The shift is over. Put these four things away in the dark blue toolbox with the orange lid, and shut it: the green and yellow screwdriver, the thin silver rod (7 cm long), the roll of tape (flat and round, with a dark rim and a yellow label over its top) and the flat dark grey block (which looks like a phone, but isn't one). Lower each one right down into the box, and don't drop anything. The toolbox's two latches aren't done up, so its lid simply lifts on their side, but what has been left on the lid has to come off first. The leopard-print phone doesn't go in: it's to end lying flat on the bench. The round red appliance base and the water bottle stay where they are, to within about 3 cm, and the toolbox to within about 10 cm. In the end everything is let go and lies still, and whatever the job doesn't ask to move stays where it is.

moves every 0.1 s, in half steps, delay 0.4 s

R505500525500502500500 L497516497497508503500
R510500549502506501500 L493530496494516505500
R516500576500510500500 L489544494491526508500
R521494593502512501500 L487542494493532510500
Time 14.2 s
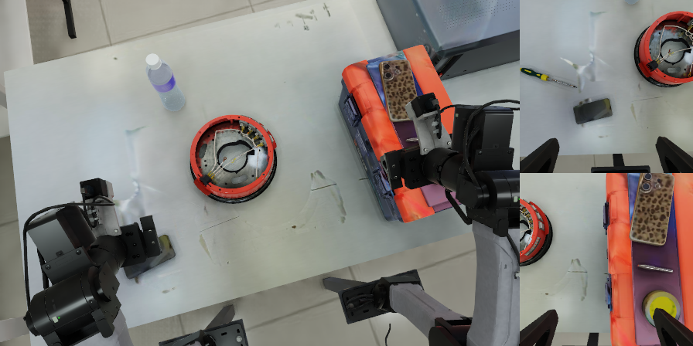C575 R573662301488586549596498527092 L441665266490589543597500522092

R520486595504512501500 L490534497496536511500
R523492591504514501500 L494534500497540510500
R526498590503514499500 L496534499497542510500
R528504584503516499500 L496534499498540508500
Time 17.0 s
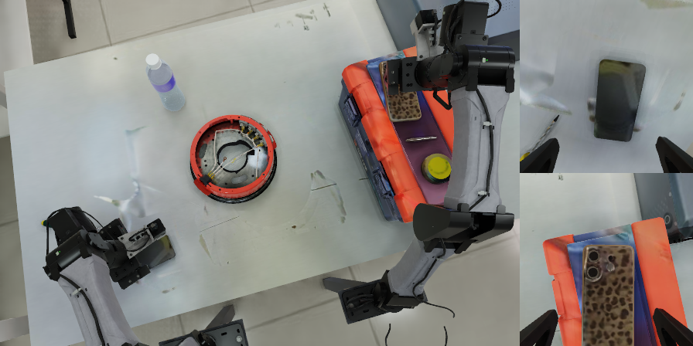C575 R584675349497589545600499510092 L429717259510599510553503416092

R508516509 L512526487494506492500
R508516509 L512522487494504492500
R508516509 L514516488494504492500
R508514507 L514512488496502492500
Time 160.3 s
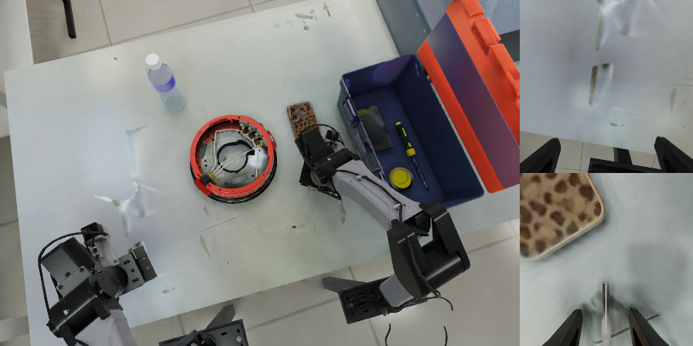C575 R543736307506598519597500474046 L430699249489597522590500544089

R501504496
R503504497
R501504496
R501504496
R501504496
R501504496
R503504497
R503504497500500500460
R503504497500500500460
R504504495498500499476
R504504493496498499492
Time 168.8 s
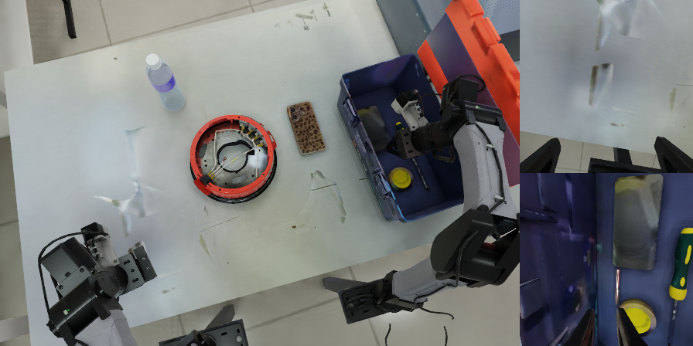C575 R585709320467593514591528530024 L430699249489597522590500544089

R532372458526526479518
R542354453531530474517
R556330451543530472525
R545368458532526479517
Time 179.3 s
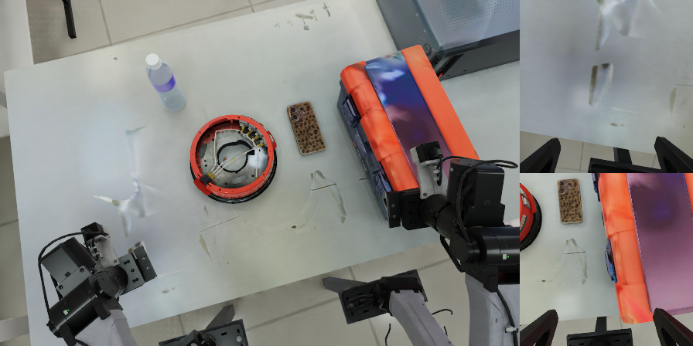C575 R576673284492588547599500516092 L430699249489597522590500544089

R506482489504504499500
R507484490504506499500
R506482489504504499500
R506482489
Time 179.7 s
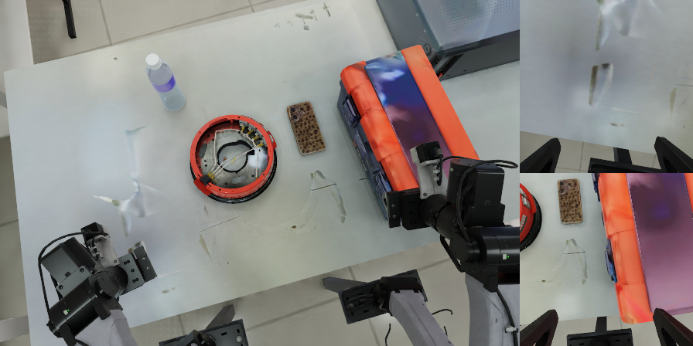C575 R576673284492588547599500516092 L430699249489597522590500544089

R506484489
R506482489
R506482489
R506484489
done
